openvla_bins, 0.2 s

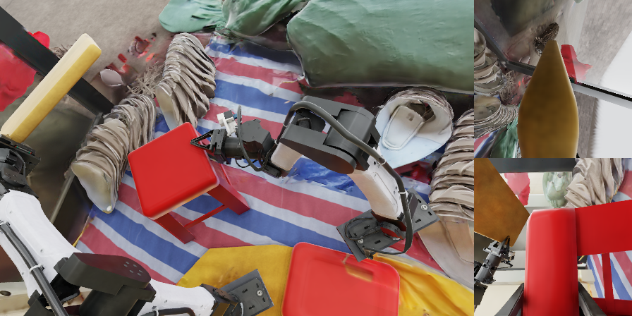R -110 -34 730, -96 -6 28, 23 41 88, 46. L -517 -39 592, -48 -49 72, -55 -47 -69, 17. Camera 883, -24 -39 -89

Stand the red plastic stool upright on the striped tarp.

128 129 129 124 128 127 220 128 128 128 128 128 128 0
